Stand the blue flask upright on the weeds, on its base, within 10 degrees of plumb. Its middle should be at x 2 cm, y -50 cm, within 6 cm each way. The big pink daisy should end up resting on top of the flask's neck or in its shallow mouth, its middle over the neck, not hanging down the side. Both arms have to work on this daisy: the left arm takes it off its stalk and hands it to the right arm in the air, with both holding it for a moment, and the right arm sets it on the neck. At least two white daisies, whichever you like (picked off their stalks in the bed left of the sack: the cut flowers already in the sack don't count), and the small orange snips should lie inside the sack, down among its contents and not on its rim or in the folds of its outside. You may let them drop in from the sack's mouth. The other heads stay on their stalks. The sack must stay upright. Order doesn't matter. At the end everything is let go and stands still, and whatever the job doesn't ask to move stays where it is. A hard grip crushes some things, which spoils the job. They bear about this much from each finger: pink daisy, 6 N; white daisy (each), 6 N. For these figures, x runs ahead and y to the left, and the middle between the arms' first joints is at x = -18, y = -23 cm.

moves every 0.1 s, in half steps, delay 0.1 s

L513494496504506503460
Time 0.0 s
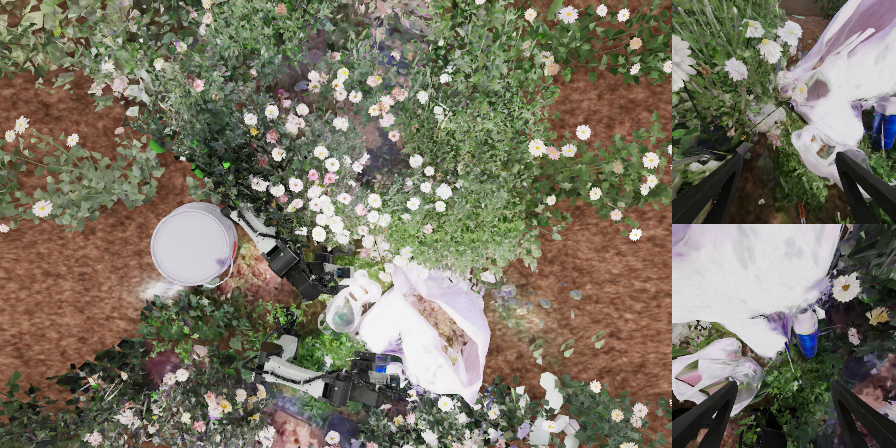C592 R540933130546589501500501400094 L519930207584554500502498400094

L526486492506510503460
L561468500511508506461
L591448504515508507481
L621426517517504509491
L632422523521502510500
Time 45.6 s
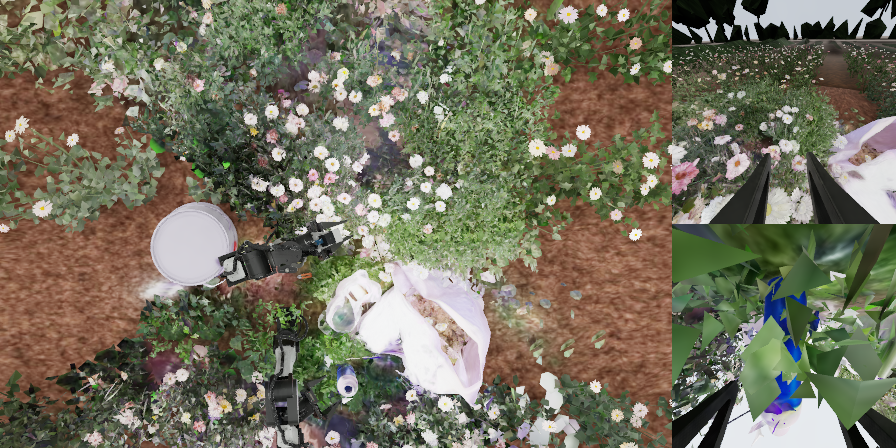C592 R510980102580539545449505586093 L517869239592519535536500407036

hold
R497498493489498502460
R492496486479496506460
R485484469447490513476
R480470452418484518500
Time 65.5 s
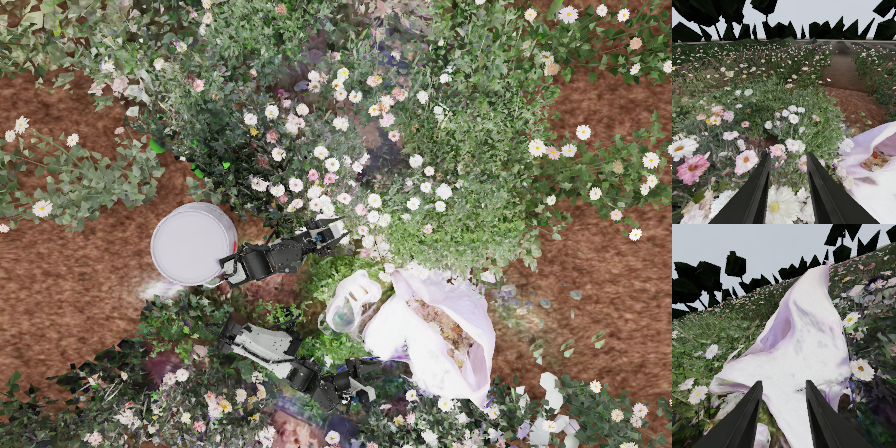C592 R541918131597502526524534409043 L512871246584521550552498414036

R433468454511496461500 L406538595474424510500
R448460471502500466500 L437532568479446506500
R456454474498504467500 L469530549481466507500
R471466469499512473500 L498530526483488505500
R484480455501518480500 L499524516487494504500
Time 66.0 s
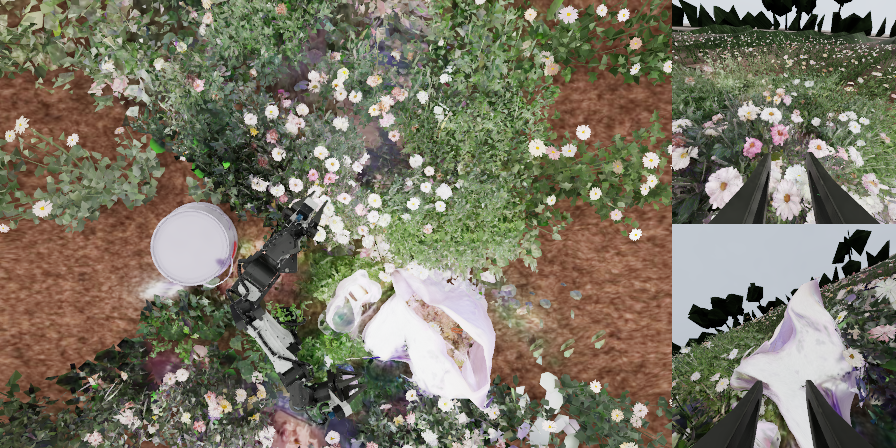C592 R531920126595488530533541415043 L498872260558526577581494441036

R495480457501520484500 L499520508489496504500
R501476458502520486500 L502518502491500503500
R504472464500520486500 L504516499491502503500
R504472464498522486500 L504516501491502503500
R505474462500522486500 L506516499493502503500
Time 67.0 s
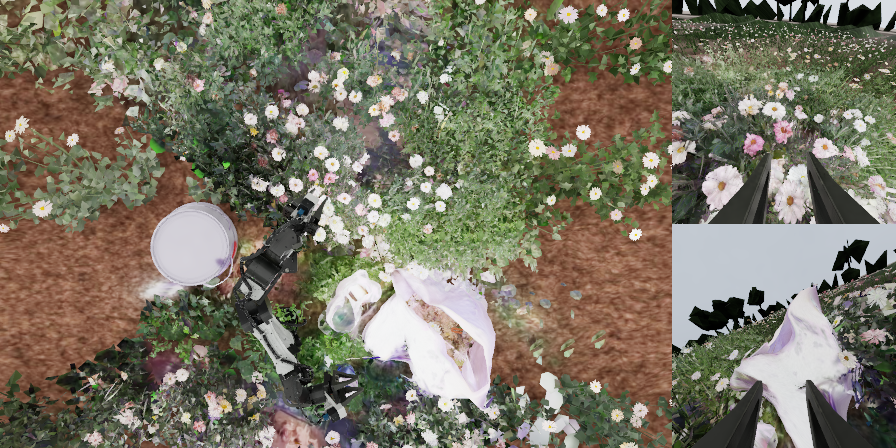C592 R529919123595484527532539414043 L498875261556531577582492443036

R503484480501512492500
R502488486499508494500
R501490492499504496500
R498492498 L498498498
R498494502
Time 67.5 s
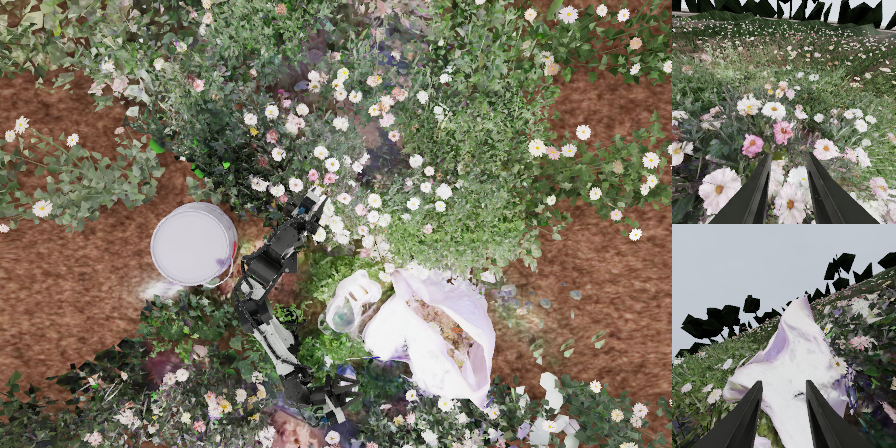C592 R529918120596480522528540413043 L498875262556531577582492443036

R497496504
R499498504
hold
hold
hold
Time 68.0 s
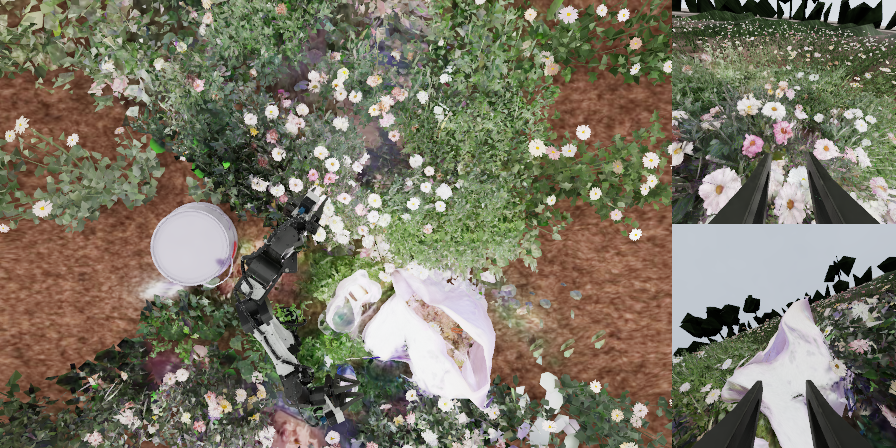C592 R529917120595479522528538412043 L498875262556531577582492443036

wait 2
L503500505508506514500
L510504510516512525500
L517508521522518538500
L521512532524520547500
L525518543525520553500
L528518548527522555500
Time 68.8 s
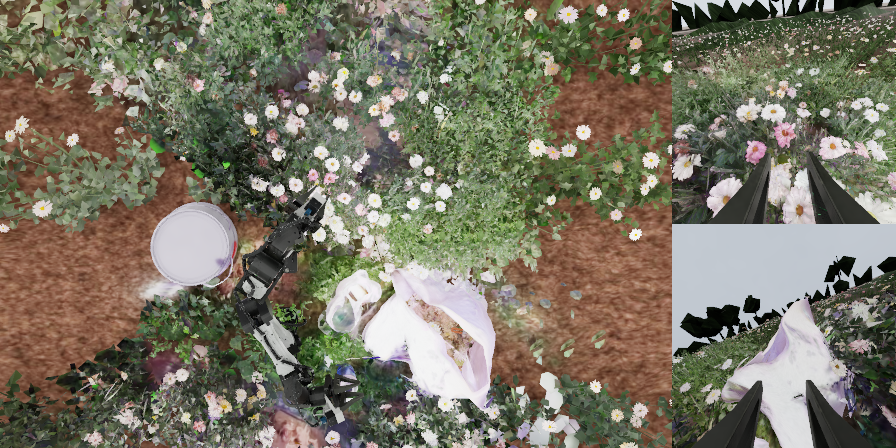C592 R529917120595479522528538412043 L499876264556533576578509439036

L524512539521518544500
L519504532517514531500
L511498518511508518500
L503496507508506512500
L502494502507504507500
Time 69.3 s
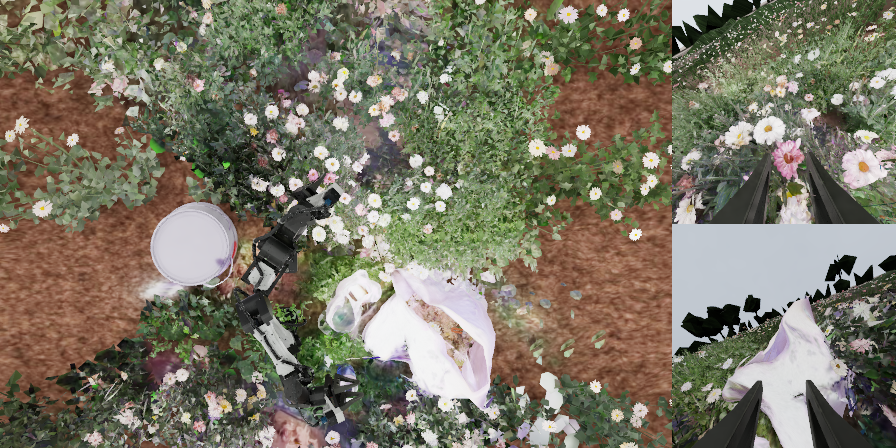C592 R529917120595480522529538412043 L504880271554540574568530433036

L498492500506502503500
L498494498
L498494500
L498494500
hold
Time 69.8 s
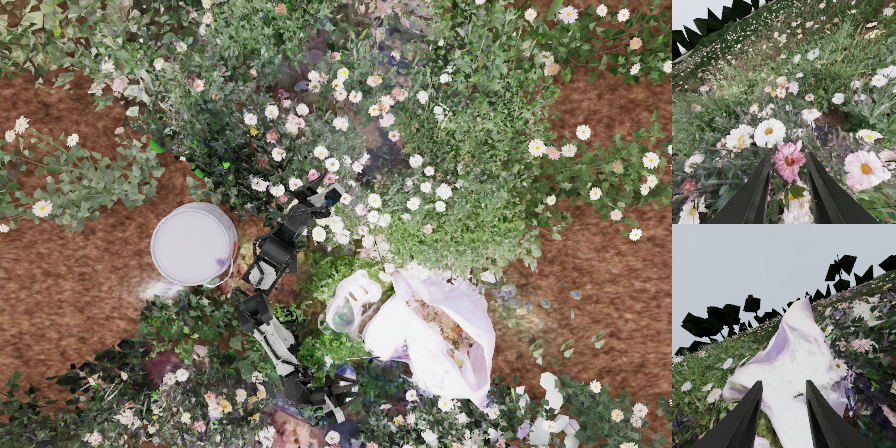C592 R529917120595480522529538412043 L504879271554540574567532433036

L502504502
L504506501
L504506501
L504506503
L501506504
L502506502
L502504500
L506506503
L507508505
L506506503
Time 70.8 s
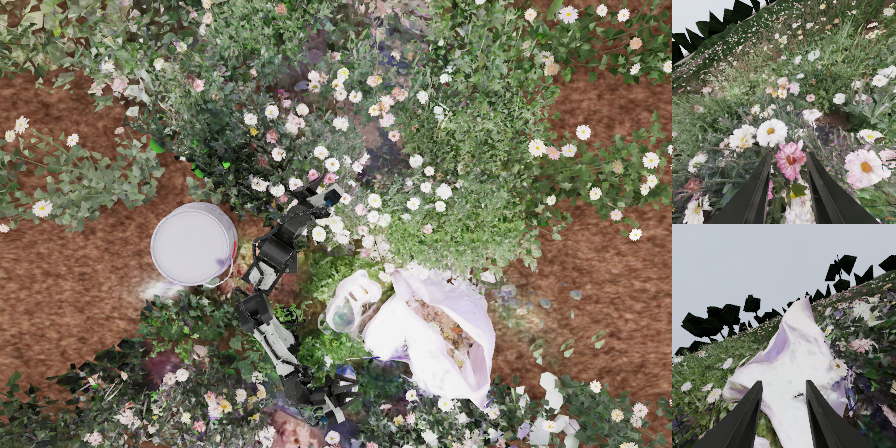C592 R529917120595480522529538412043 L504879272554540574567533433036

L504500503
L498488500
L496486499505498497500
L496484499507498497500
L496484499507498497500
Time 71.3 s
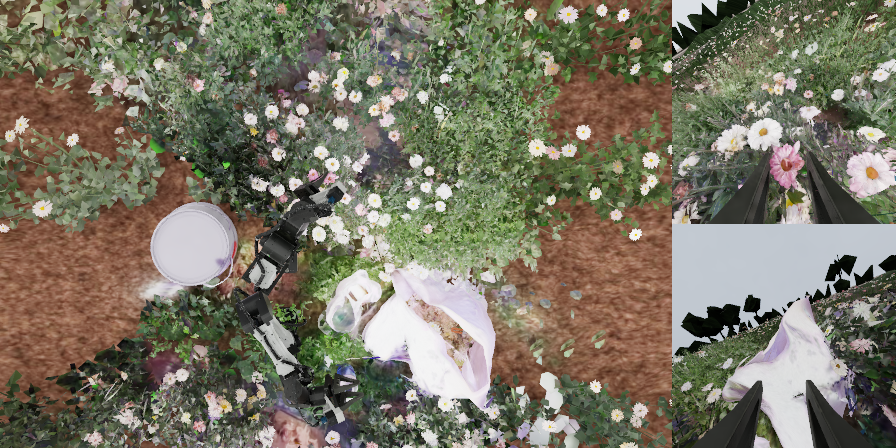C592 R529917120595480522529538412043 L505881272554543572566533432036

L496484499507498497500
L496484497507498497500
L498484498507498497500
L496486499505498497500
L496490501
L495492503
L497498504
L497498504
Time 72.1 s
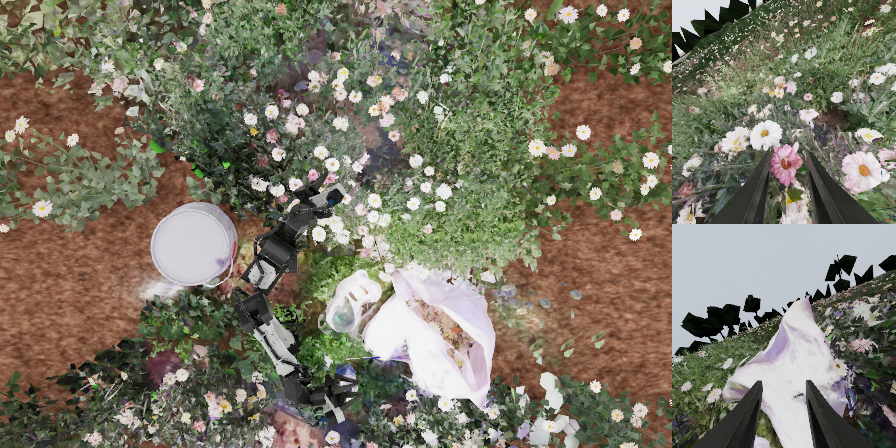C592 R529917120595480522529538412043 L505880271555540573566533432036

hold
hold
hold
L500502500500500500491
L500502500500500500491
L500502500500500500494
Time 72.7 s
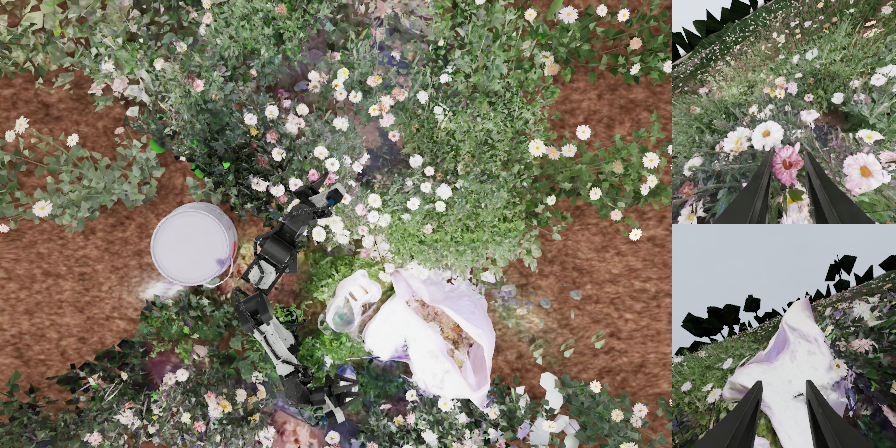C592 R529917120595480522529538412043 L505879272555540574566533433028

hold
hold
L500504500
hold
hold
L500502500500500500495
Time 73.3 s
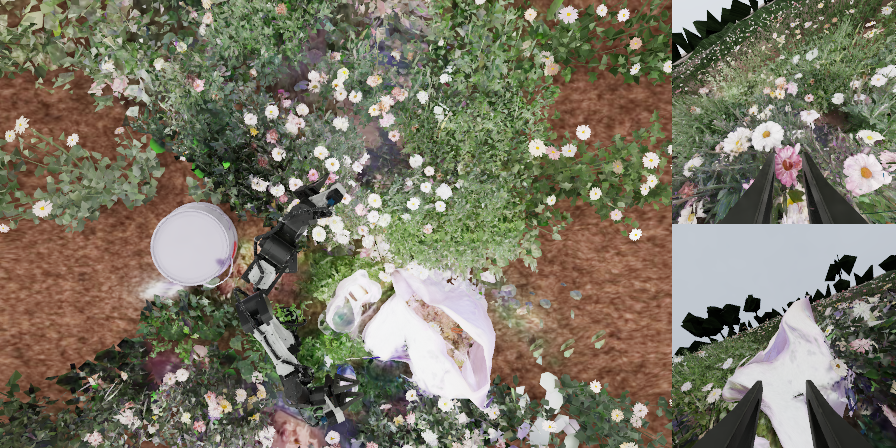C592 R529917120595480522529538412043 L505880272555540574566533433027

L500502500500500500495
hold
hold
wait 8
L499490496502500498500
L499480492505500497500
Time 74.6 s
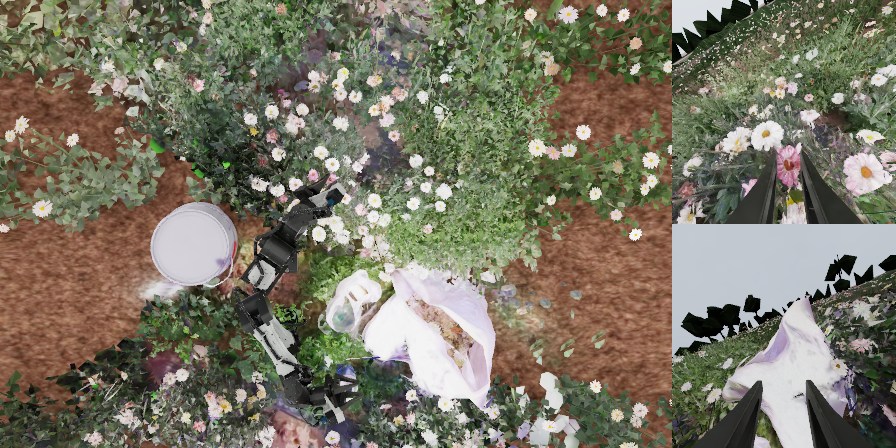C592 R529917120595480522529539412043 L505880272555540574566533433023

L502450486516502489500
L507426483526506480500
L509442485523506484500
L502450486521506485500
L500460486517504487500
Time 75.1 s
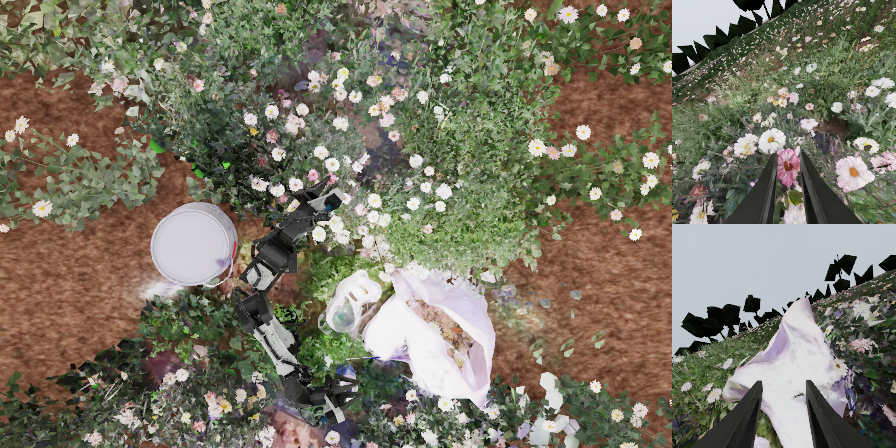C592 R529917120595480522529539412043 L506873270558531576567535435023

L500476490510504492500
L505490497505504497500
L508498501
L510500502
L508500499
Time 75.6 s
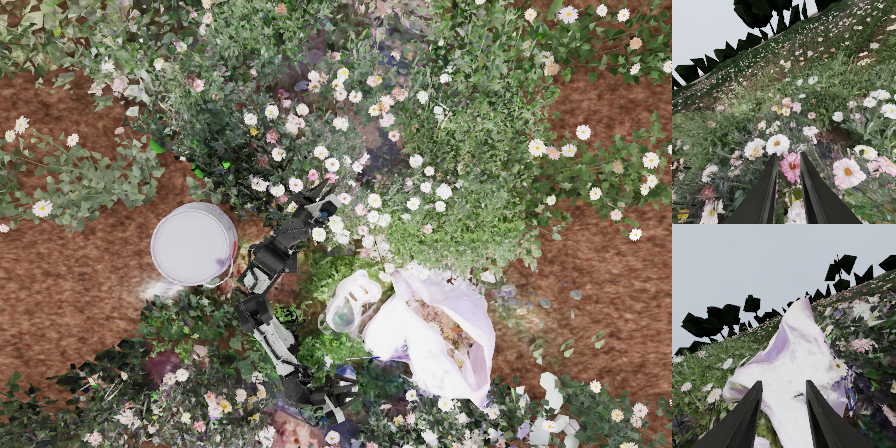C592 R529917120595480522529539412043 L505869268559523577569535437023

L506500499
L506500499
L506500499
L504502501
L504500501
hold
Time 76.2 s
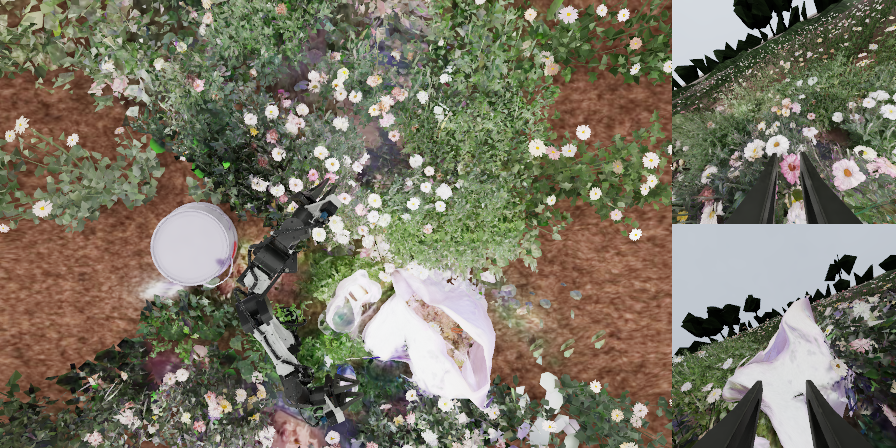C592 R529917120595480522529539412043 L505869268560523577568535436023

hold
hold
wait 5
L494514501493496505513
L491530505488492508514
L492552509479494515508
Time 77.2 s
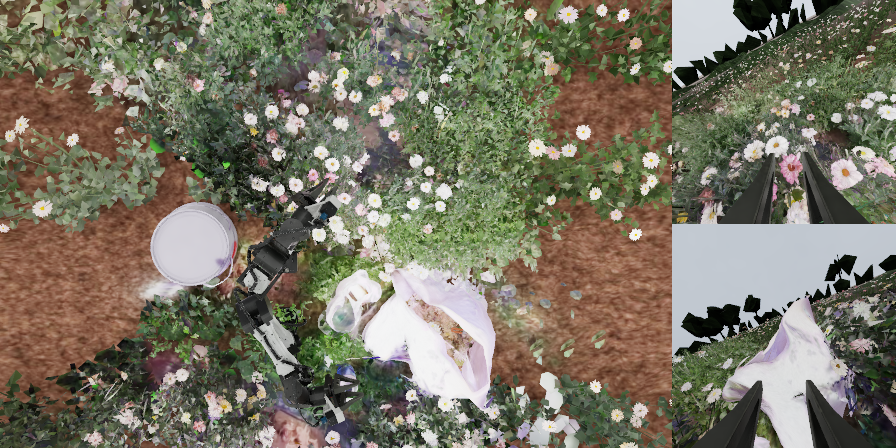C592 R529917120595480522529539412043 L505868267561521577568535436035

L495580515470494523500
L498578524470494523500
L499564526474494520500
L499546516481496513500
L498532502486500510500
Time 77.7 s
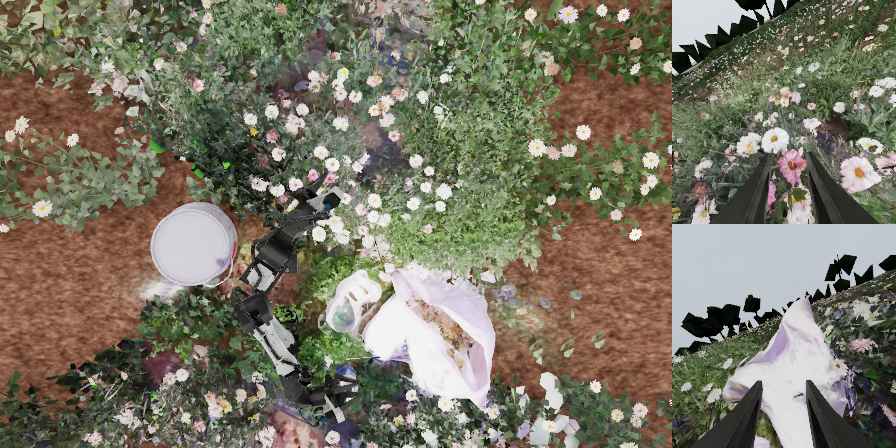C592 R529917120595480522529539412043 L505875272556533576568534435036

L498528498488500508500
L495522493491500507500
L497522495491500507500
L497524495491500507500
L496520497493500505500
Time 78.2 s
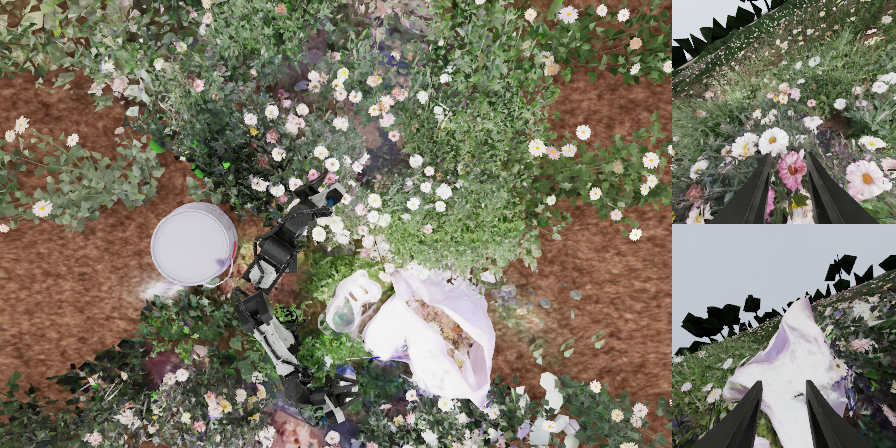C592 R529917120595480522529539412043 L505877272555537575567534434036

L498514498495500503500
L500510500
L500508500
L500506500
hold
